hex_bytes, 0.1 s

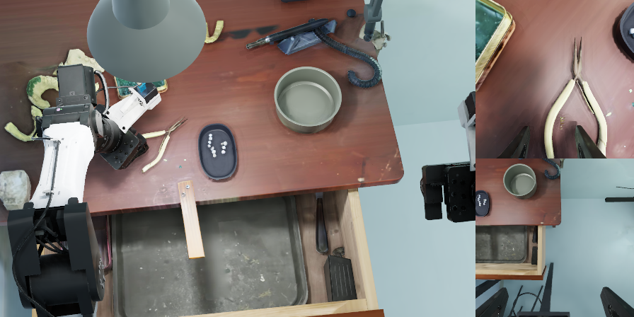R 289 811 306, -7 89 45, 99 2 11, 95. L -186 1099 495, 34 89 32, 71 -2 -70, 47. Camera 1119, 0 92 39, 100 0 0

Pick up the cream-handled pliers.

8008008008008008000007F4802813800800800841
